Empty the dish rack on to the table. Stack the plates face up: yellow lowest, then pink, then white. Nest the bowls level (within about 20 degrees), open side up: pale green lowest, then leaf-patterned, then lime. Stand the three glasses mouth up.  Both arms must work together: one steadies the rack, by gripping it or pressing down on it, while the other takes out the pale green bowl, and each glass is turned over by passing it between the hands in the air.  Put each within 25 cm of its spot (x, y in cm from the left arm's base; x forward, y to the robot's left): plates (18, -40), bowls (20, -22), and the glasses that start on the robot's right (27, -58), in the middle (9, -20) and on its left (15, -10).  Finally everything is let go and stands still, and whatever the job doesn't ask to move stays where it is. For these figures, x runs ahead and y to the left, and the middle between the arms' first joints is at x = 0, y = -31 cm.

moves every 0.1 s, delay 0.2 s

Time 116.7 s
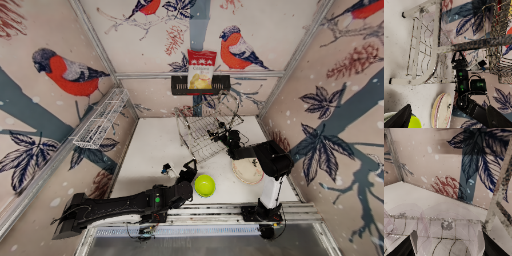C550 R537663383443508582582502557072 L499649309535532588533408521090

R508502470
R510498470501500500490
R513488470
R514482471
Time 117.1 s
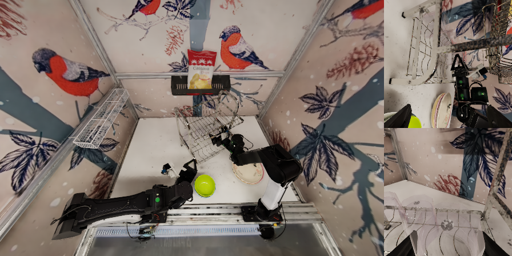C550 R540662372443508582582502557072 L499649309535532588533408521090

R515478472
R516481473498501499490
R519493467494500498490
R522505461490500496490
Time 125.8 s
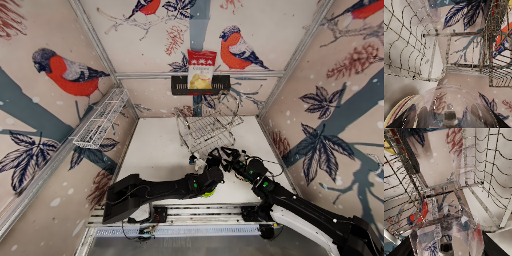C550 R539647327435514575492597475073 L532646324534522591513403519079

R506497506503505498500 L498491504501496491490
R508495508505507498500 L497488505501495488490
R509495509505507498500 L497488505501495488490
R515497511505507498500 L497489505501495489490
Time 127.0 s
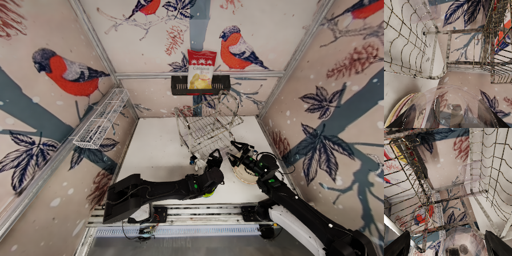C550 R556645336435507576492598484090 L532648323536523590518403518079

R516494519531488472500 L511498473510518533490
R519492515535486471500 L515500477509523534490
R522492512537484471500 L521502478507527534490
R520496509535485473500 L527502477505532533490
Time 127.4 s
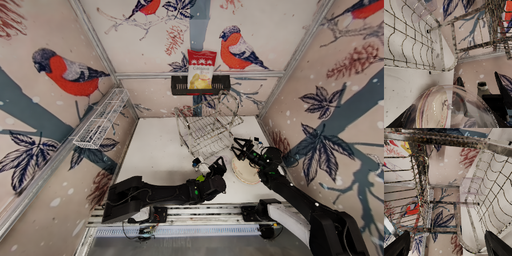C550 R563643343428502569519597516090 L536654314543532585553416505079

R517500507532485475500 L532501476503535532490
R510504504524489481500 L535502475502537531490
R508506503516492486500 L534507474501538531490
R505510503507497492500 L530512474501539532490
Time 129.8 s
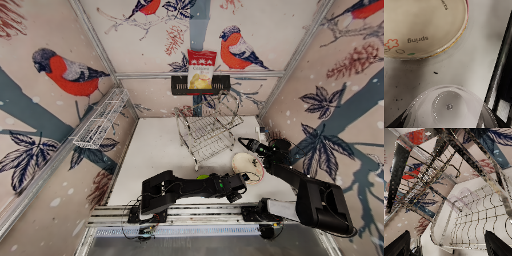C550 R569642346417500556537576554090 L559684291552583522539500408079

L499502496500504501513
L499502496500504501512
L497504496499503502500
L496504496499502503500
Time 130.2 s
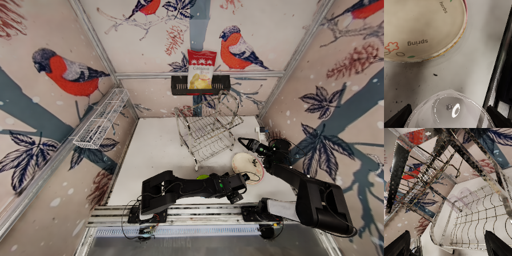C550 R569642346417500556537576554090 L560683291554582522538500407090

L496504497499502503500
L495504498499501503500
L496504498
L497503499
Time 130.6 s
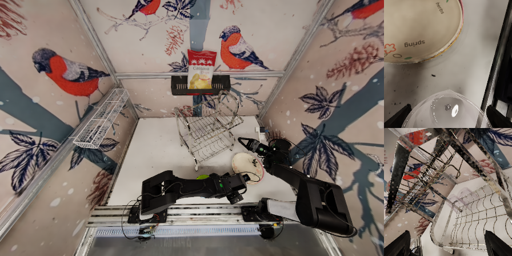C550 R569642346417500556537575554090 L560684290553582520535500406090

L498502500
hold
hold
hold
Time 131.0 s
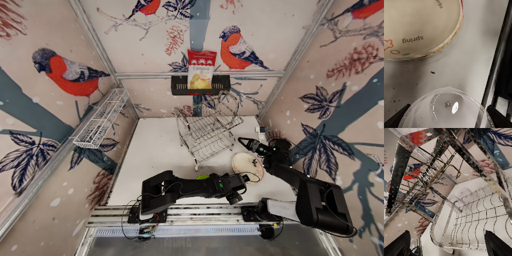C550 R569642346417500556537575555090 L559684290552583520535500406090

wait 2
L500494500
L499488500
L498478499
L498466499
L498447499501499496500
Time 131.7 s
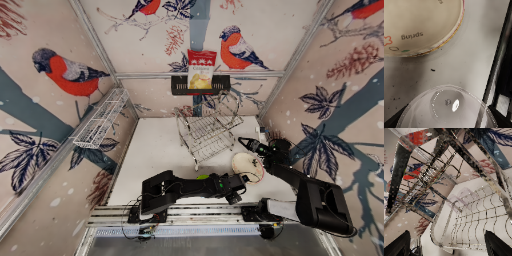C550 R569642346417500556537575555090 L557685289549585519535500406090

L495431498501498495500
R496503501502501498500 L485429501500488491500
R492506503503502497500 L473436505499478488500
R483513504509504493500 L462454508497468486500
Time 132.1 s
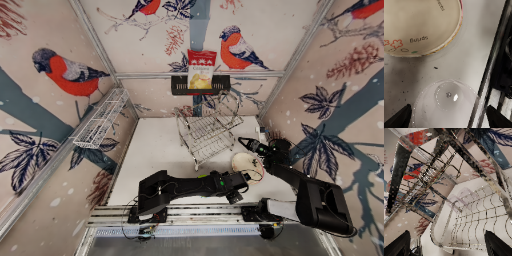C550 R569642346417500556537575555090 L557672289551584520537500407090

R474519504513506489500 L456470510496462485500
R470517498521509485500 L457479511495460482500
R472511494528513483500 L461478513496459479500
R477501491534517482493 L464473515497459474500
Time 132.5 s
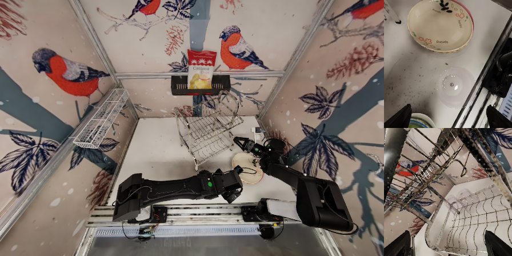C550 R560645347418501557543567561090 L544663290552579532562491422090

R481490489540519482493 L466469516498459470500
R482494495536522479493 L464469515498459467500
R482503502530524478500 L462470516497459465500
R480522513518523474500 L460470517497460463500
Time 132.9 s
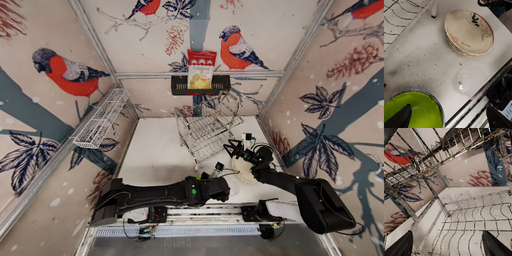C550 R548648343425496566561534571081 L530658292552569550583471453090

R480540523509523472500 L458471518497460461500
R482545531502520474500 L457472518498461461500
R482538536500516477500 L457474518498462460500
R490520530502512484500 L459477518498466463500
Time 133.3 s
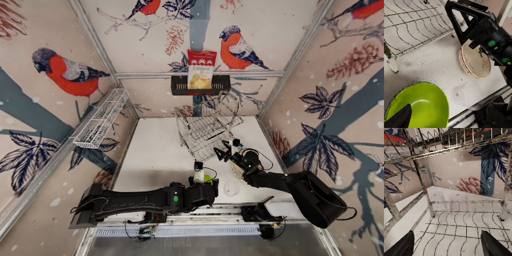C550 R538659346434507575575514565081 L519654295552556564582446480090

R494511522502508490500 L461480517499469465500
R499506510501505494500 L470484514500475473500
R500504504501502496500 L477487511500481479500
L486490508501487486500
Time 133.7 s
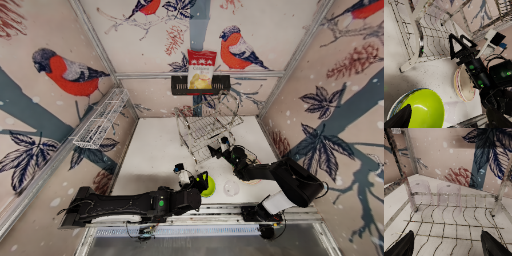C550 R535664355443514581582504557081 L508649298547543577564423503090

L490493506501491491500
L493494504502494494500
L494495503502496496500
L494496503502496496500
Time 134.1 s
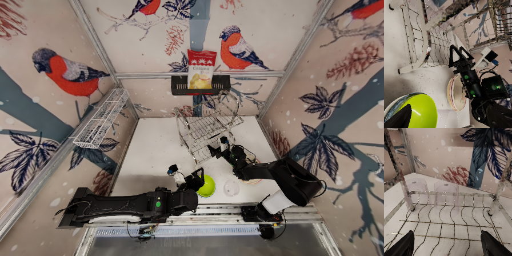C550 R535664355443515581582502557081 L506648300545539580556418509090

L494496503502496497500
L495496502502497498500
L497497501
L498498501
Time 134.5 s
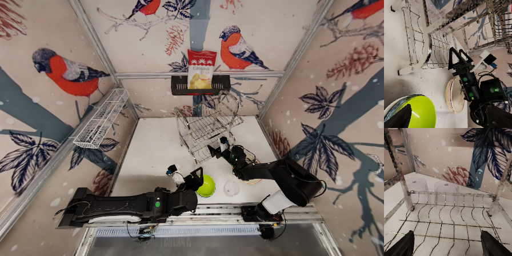C550 R535664355443515581582501557081 L505647300543537582554416509090

hold
hold
hold
hold
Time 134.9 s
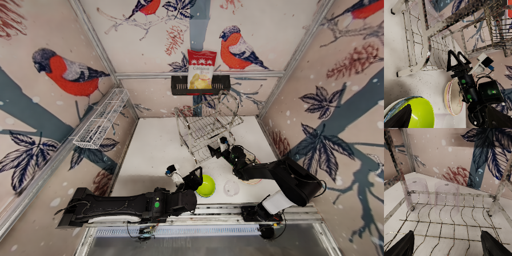C550 R535664355443515581582501557081 L505647301543536583553416509090

R497501504
R494502507
R486502518
R480502526501500501500
R476502532502501502505
R475504533502501502505
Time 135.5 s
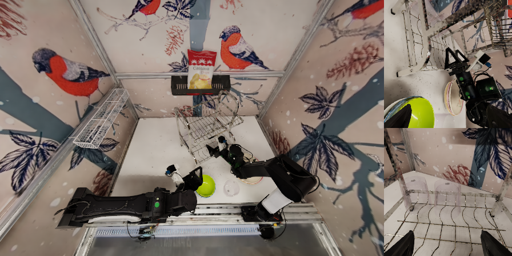C550 R531666359443516581582501558081 L505647301543536583553416509090

R484500522
R485497522502501503500
R485496524502501503500
R486497520502501502500
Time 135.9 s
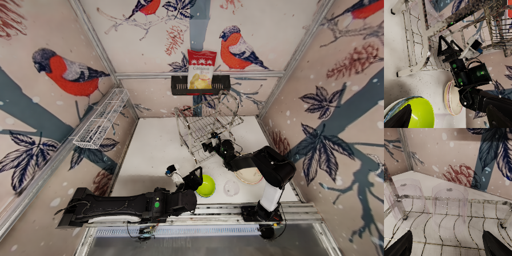C550 R523669369443515581582500557085 L505647301543536583553416509090

R487502519
R490504516
R491503516
R492504514
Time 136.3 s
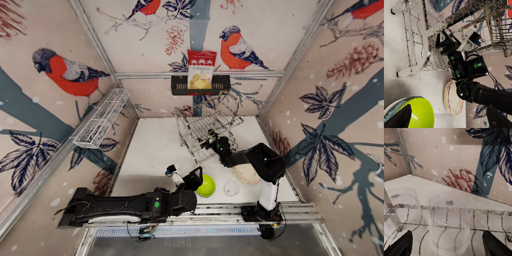C550 R519669376443513581582500557085 L505647301543536583553416509090

R493504512
R494504512
R494504510
R496504508
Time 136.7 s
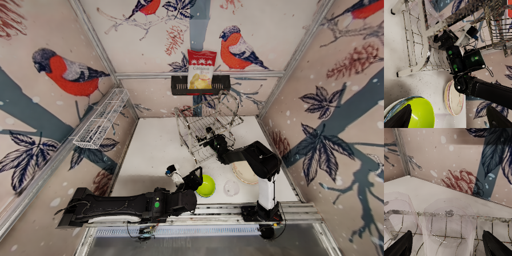C550 R516670379444513582582500557085 L505647301543536583554416509090

R496503508499500501505
R496503508499500501505
R495503508
R497502506
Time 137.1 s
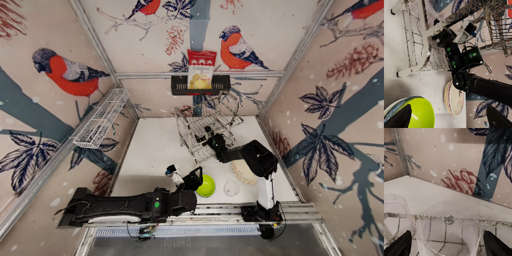C550 R515671382444513582582500557090 L505647301543536583554416509090

R498502504
R499502502
R500501502
hold
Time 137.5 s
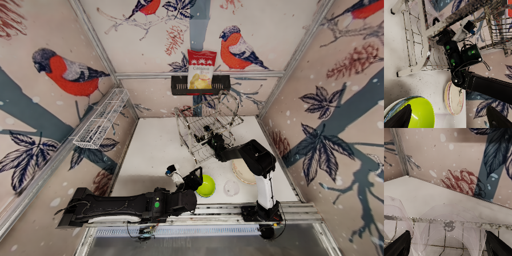C550 R514671383444513582582500557090 L505647300543536583554416509090

hold
hold
hold
hold
hold
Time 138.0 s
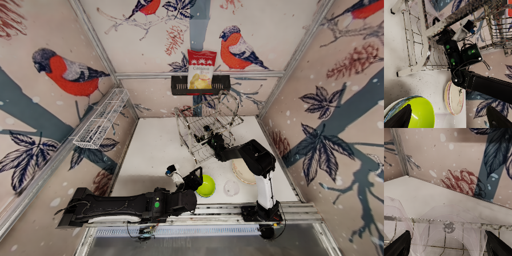C550 R514671383444513582582500557090 L505647300543536583554416509090

hold
hold
hold
R501500500500500500460
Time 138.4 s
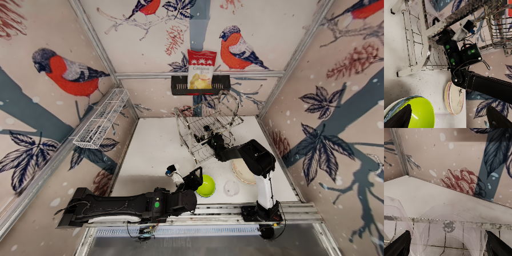C550 R514672383444514582582501557090 L505647300543536583554416509090

R501500500500500500460
R500500500500500500460
R500500500500500500460
R500500500500500500460
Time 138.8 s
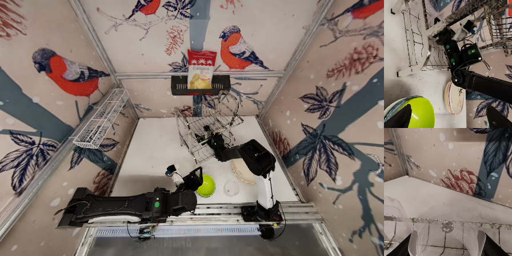C550 R514672383444514582582501557072 L505647300543536583554416509090

R500497499
R500493499501500501490
R501487499503500501490
R502482498504500502490
R502479498504500502490
R502476497505500503490
R502476497505499503490
R502476497505499503490
R501476497505499503490
R500476496505499503490
R500476496505499503490
R501477497505499503490
R500478498505499503490
R499479500505499503490
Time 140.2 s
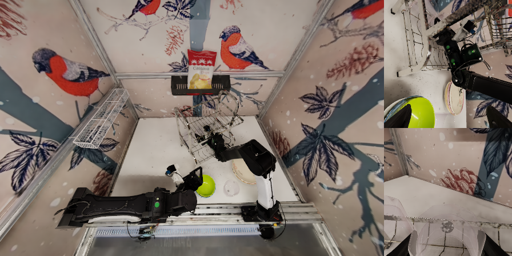C550 R514671383444514581582501557072 L505647300543536583554416509090

R499483500504500502490
R499488500504500502490
R499492501503500501490
R500495501
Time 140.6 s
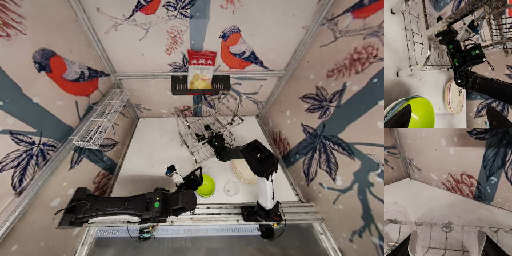C550 R514667382443511581582501557072 L505647300543536583554416509090

R500497501
R500497501
hold
hold
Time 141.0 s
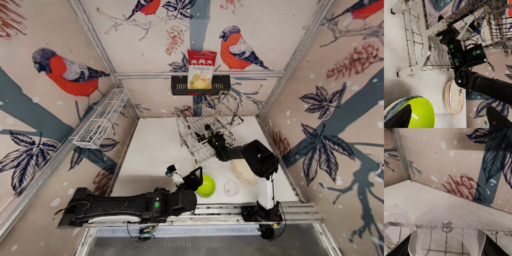C550 R514666382443510582582501557072 L505647300543536583554416509090

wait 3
R502498497
R504496493
R507494487
R510492482501500501490
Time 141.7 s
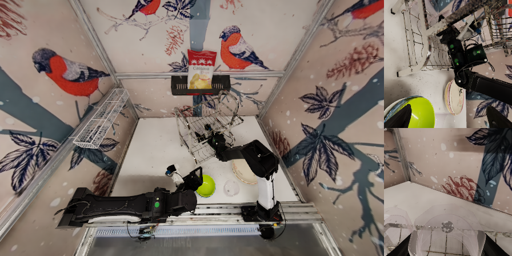C550 R514666382443509582582501557072 L505647300543536583554416509090

R513494477
R515497475
R517500473
R516501473
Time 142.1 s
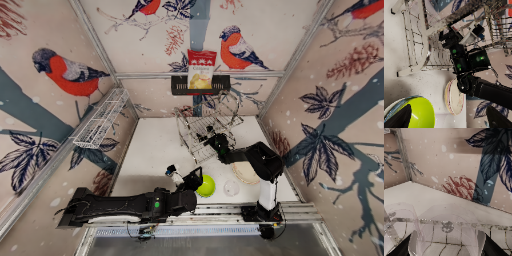C550 R518664376443509582582501557072 L505647300543536583554416509090

R516498473
R516496473
R516490472
R516485471
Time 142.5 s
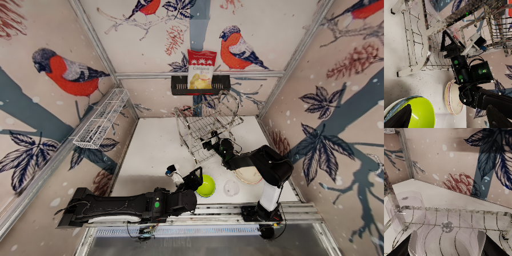C550 R525664366443509582582501557072 L505647300543536583554416509090

R515479471
R514478471
R515483471497501498490
R516492471494501496490
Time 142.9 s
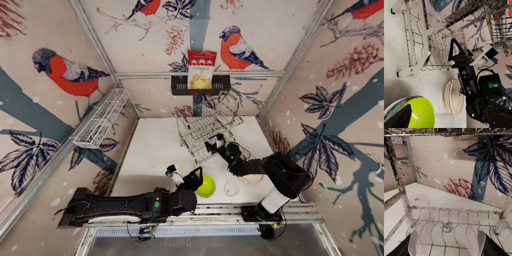C550 R529654358442502581582501558072 L505647300543536583554416509090

R522505461491502494490 L501498498500499496500
R528516452489502493490 L502496497499499493500
R528519447488502496490 L502493495499497488500
R525520449486502498490 L503489494499496483500
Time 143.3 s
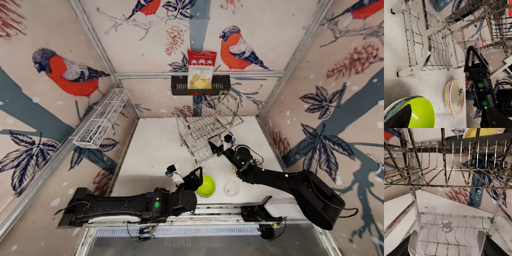C550 R536644345442500581581501558072 L505647300544537582553416509090

R507525465478503507490 L503486494499494480500
R491531480470504515490 L502484496499493478500
R481537493464505521490 L502483496499492477500
R480536499462507525490 L501482496499492477500
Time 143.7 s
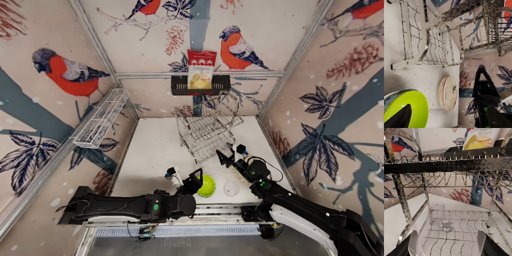C550 R538640328440500580579517559072 L506645297547531582540409511090

R483523502465510529490 L501483497499493479500
R483511504468512533490 L500485498499493481500
R485506505470513533490 L498489500499494486500
R486506506472513533490 L498491501500495490500
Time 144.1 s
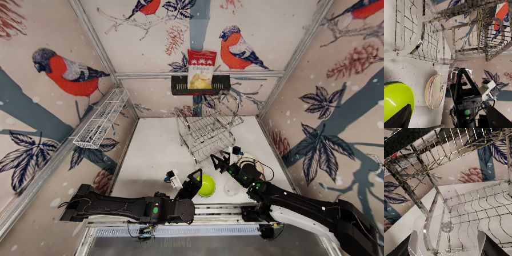C550 R531647326442510581571555545072 L507642295549524584524404514090

R488507505474513531490 L498494502500496493500
R489508504475512530490 L498495501500497495500
R488506501477511530490 L499496501500498496500
R488503500478510530490 L499497501500498496500
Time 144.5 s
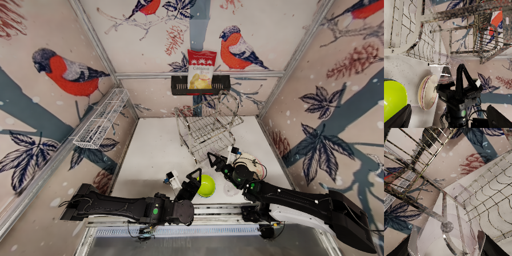C550 R527647325445512583555579525072 L507641296548522585520403514090

R486502496480509529490 L499497500500498497500
R486501493480508528490
R485501489481507527490
R485501486482506526490
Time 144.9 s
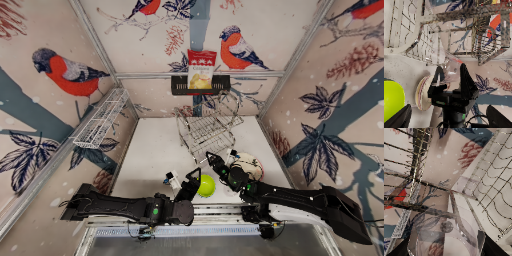C550 R522646322446511583526596504072 L507640296547521586517402514090

R486502484482506525490
R486502483482505524490
R489503487485505519490
R492504492488505514490
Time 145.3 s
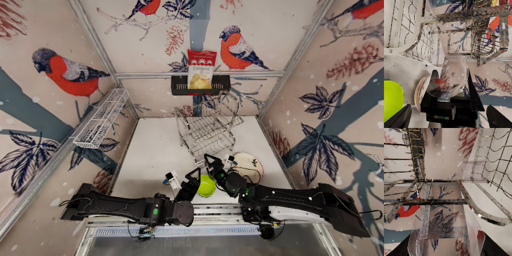C550 R517643314443509582499599489072 L507640296547521586516402514090

R496508498491505506490
R498510502494505501490
R498511503496504498490
R497512502497503495490
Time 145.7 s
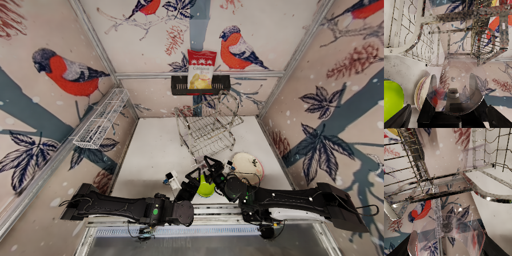C550 R516642313444507582486597482072 L507640296547521586516402514090

R497512502498503494490
R497512502498502494490
R497512501498502494490
R499511501499501495490
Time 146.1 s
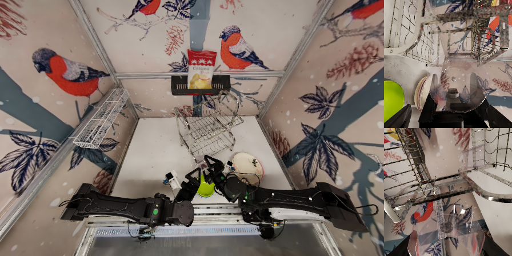C550 R515642313445508583485597481072 L507640296547521586517402514090

R500507500499501496490
R500503500
hold
hold
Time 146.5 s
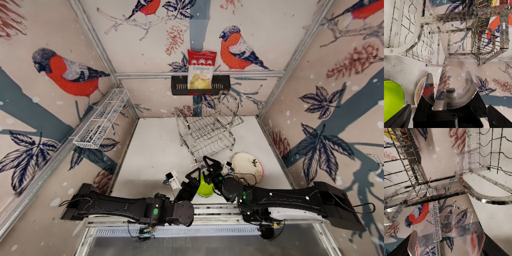C550 R515645313447512584490597480072 L507640296547521586517402514090

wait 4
L501501505
L502502510
L504505517
L506507522
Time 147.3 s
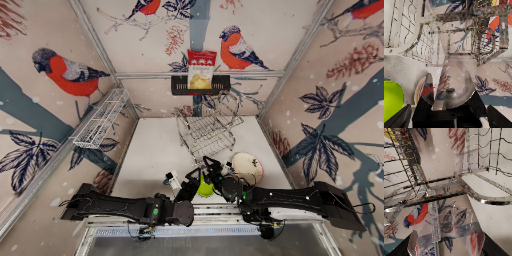C550 R515645313447512584490597480072 L507640297546521586516402515090

L506508516500503501500
L507510513500505501500
L506509512500505501500
L505509512500504501500
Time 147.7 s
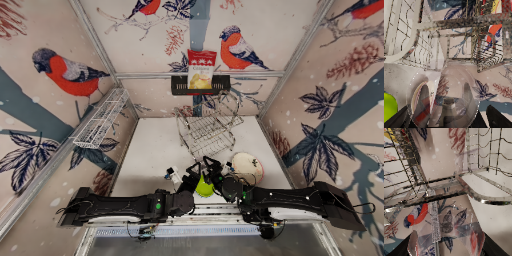C550 R515645313447512584490597480072 L507640302545521587516402515090

L505508510500504500500
L505508508500504500500
L504507509
L503507509
